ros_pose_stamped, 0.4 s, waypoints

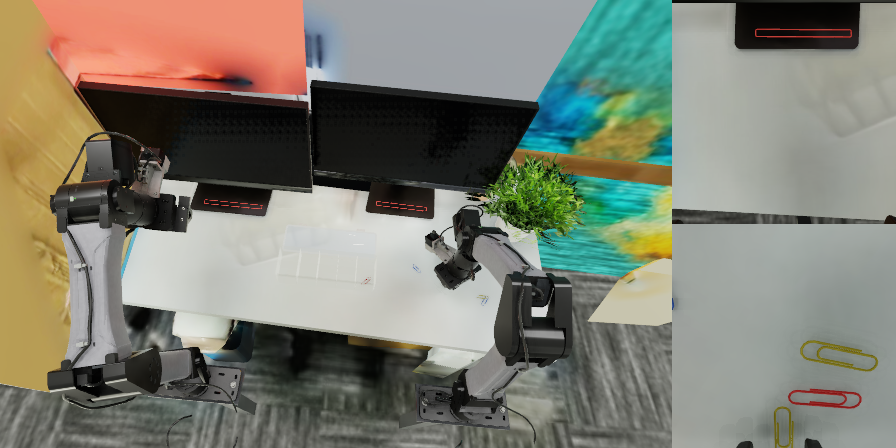R 302 -293 23, 3 0 -100, 59 -81 2, 25. L 274 359 305, 48 2 -88, 0 -100 -2, 91. Camera -107 -3 966, 51 2 -86, 8 -100 2
right_pose: {position: {x: 0.3016, y: -0.2932, z: 0.0226}, orientation: {x: 0.950, y: 0.311, z: 0.014, w: 0.005}}
right_gripper: {position: 0.0252}
left_pose: {position: {x: 0.2742, y: 0.3587, z: 0.3054}, orientation: {x: -0.968, y: 0.002, z: -0.249, w: 0.010}}
left_gripper: {position: 0.0910}

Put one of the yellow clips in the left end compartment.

right_pose: {position: {x: 0.3007, y: -0.2970, z: 0.0129}, orientation: {x: 0.952, y: 0.306, z: -0.001, w: -0.001}}
right_gripper: {position: 0.0257}
left_pose: {position: {x: 0.2742, y: 0.3587, z: 0.3054}, orientation: {x: -0.968, y: 0.002, z: -0.249, w: 0.009}}
left_gripper: {position: 0.0916}
